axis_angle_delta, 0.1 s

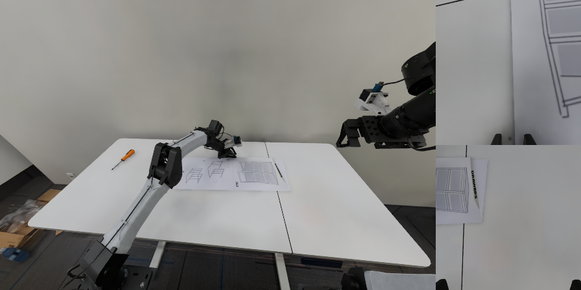R 282 -356 311, 48 -1 -88, -1 -100 1, 95. L 551 -27 23, 17 -72 -67, -97 0 -24, 18. Camera -65 -14 567, 79 10 -61, 9 -100 -4

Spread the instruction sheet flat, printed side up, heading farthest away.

left position: 0.2 0.1 -0.4; rotation: -0.02 -0.70 0.71 0.2; gripper: 1.7
